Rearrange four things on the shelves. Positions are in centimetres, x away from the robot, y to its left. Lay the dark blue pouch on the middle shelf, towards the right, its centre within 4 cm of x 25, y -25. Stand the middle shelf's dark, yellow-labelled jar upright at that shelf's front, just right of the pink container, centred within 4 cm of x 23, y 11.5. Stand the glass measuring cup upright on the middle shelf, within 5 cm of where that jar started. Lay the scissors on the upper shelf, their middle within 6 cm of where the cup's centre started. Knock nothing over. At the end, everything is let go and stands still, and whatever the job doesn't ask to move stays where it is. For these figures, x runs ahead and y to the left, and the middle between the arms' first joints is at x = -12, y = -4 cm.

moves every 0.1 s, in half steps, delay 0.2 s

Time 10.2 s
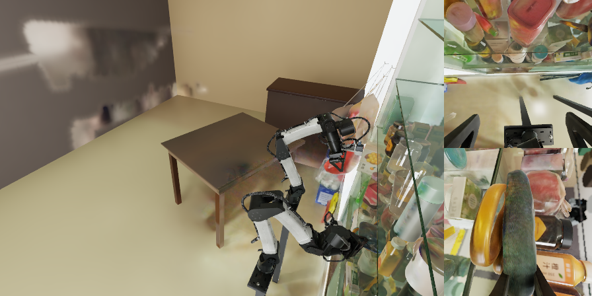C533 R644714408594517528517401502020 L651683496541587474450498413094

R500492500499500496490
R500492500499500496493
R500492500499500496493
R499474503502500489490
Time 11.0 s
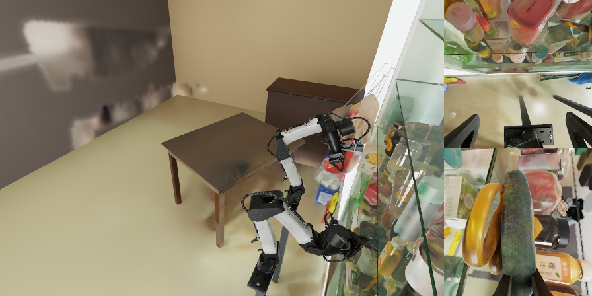C533 R644713408595515528515401501017 L651683496541587474450498413094

R488462507504498481490
R488482507503498490490
R489492504502498493490
R489496504
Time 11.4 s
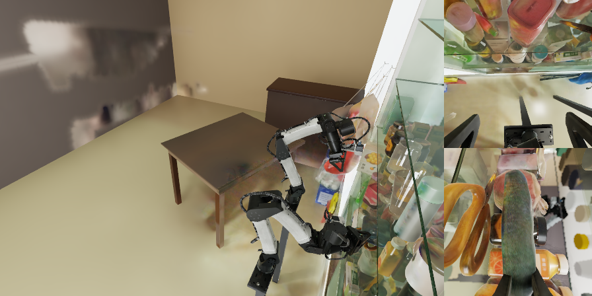C533 R645705408596504528504400499017 L651683496541587474450498413094

R490496506
R490498506
R493496505
R495496504
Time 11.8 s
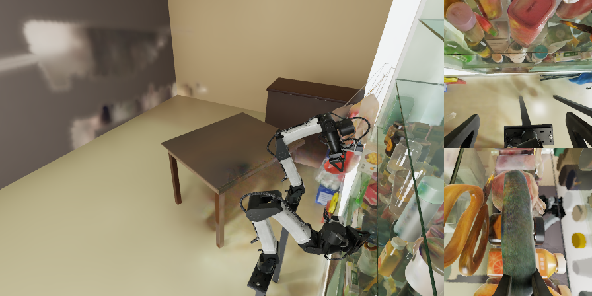C533 R644704408596502528503400498017 L651683496541587474450498413094

hold
hold
hold
hold
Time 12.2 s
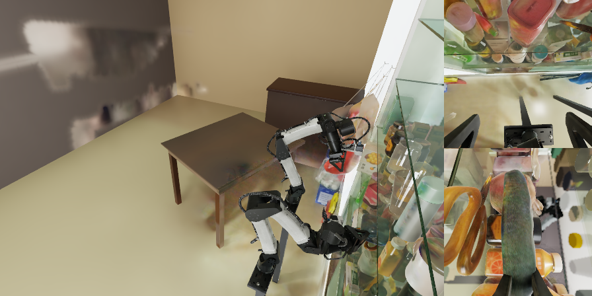C533 R643704409596501528501400498017 L651683496541587474450498413094

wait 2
R473502496499506503490 L505502474492500486500
R443502492500512504490 L510502449483502472500
R423502478500522504490 L514500437479502463500
R424510463499528509490 L522484440475496458500
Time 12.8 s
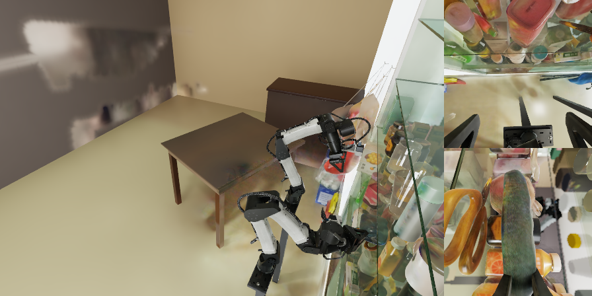C533 R642703409596500529501400499017 L651684495542587474450497413094

R432528447502534516490 L535476446475492456500
R437542436505538524490 L540478444475492458494
R438548434506540526490 L542478443473492459494
R442550432507540525490 L540474444473492457500
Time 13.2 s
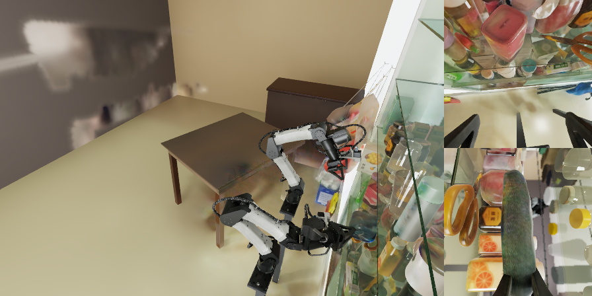C533 R626697407598493519493400501017 L650688484552577463445497417093

R444556427508542527490 L541468439469492454500
R446560422508544527490 L540466431468492450500
R456558431510538526490 L539462440468492457500
R464560428509540524490 L537460434465490453500
